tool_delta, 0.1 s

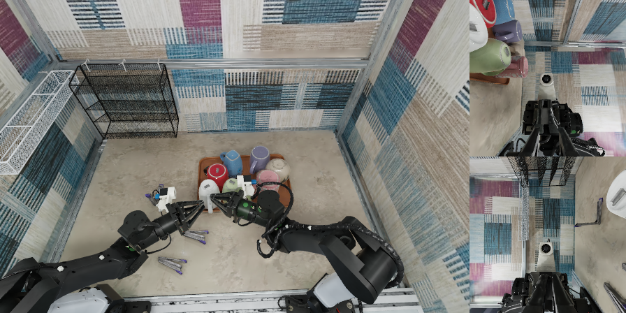R -75 680 396, -92 2 39, 2 100 -1, 7. L -113 675 366, 84 -2 54, -2 -100 0, 22. Camera 883, -1 77 64, 100 2 0

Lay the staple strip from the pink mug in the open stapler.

R500502500499500500497 L497495511503498501499
